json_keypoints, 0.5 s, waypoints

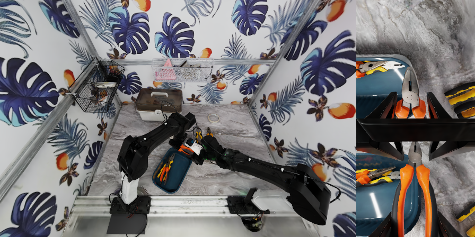R 244 -14 105, 35 63 -70, 87 -49 -1, 54. L 292 66 118, 6 9 -99, 87 -50 1, 40. Camera -53 60 802, 62 0 -78, 0 -100 0
{"right": {"points": [201.9, -88.9, 188.5, 211.5, 4.6, 105.2, 276.1, -32.0, 104.7]}, "left": {"points": [285.1, 54.9, 237.0, 318.3, 51.3, 117.9, 266.4, 81.2, 117.6]}}

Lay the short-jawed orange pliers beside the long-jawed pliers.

{"right": {"points": [196.7, -108.6, 190.8, 225.1, -24.2, 108.7, 253.9, -40.6, 108.5]}, "left": {"points": [283.2, 54.1, 268.1, 315.5, 51.7, 148.6, 263.0, 81.8, 149.2]}}
